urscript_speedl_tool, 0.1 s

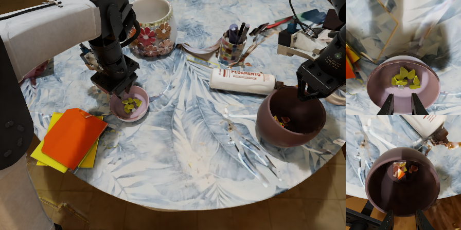R 275 388 252, 0 100 -1, 84 0 54, 28. L -140 491 324, -1 100 -2, 60 2 80, 23. Camera 556, -1 89 46, 100 1 0

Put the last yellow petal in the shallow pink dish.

speedl(in_tool([0.000, 0.000, 0.000, 0.00, 0.00, 0.00]), a=5) # right
rq_move(175) # right
speedl(in_tool([-0.024, -0.030, -0.009, 0.27, -0.11, 0.02]), a=5) # left
rq_move(191) # left
